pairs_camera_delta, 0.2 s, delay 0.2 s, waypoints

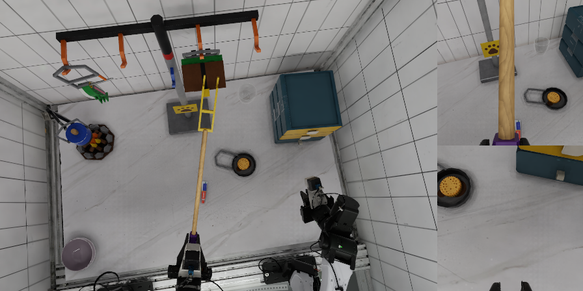R 286 159 960, -21 -44 87, 95 -30 7, 17. L -65 238 737, 5 -81 59, 99 11 7, 20. Camera 1164, 0 -19 -98

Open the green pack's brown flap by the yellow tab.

R: position x=+0 y=+0 z=+0 rotation rx=-0.6 ry=+0.0 rz=+0.5 grip=+1 | L: position x=+0 y=-10 z=+2 rotation rx=-0.7 ry=-2.3 rz=-1.3 grip=-11
